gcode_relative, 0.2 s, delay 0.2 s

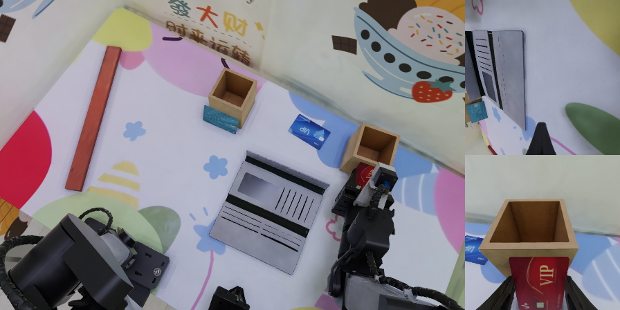R 350 -162 66, 92 7 -38, 8 -100 0, 53. L 38 -20 49, 63 -3 -77, -77 -7 -63, 0. Camera 55 1 811, 28 14 -95, 44 -90 0

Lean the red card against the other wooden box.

T1 G91 G1 X0.4 Y-0.7 Z0.6 A0.1 B-0.6 C0.0 S48.5
T2 G91 G1 X9.9 Y21.1 Z7.3 A-1.4 B2.7 C7.4 S15.0
